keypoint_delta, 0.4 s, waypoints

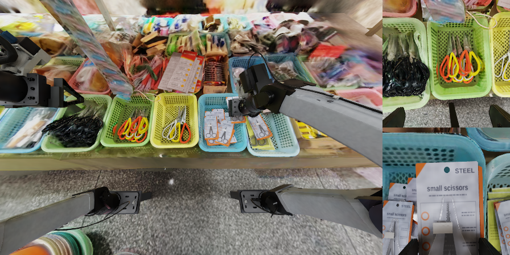R 204 425 309, 1 89 46, 100 -2 2, 64. L -365 247 220, 2 88 47, 100 -2 -1, 92. Camera 575, -1 89 46, 100 1 0

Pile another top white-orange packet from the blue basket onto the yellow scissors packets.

R594491480501502490483495515 L500500500500500500500500500
